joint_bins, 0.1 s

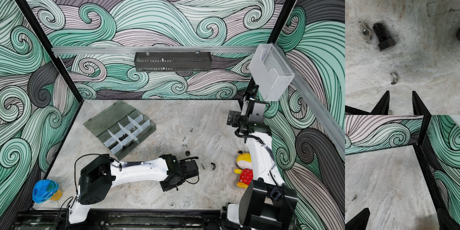R joints -14 78 66 -27 -3 -2, 400 -400 245, 76 -15 -64, -20 -98 0, 92. L joints -71 123 93 -61 -11 -96, 163 -67 53, 18 5 -98, 41 -91 3, 31. Camera -109 -85 866, 64 1 -76, 1 -100 -1

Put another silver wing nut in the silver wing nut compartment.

128 128 128 128 128 128 255 128 128 128 128 128 128 84
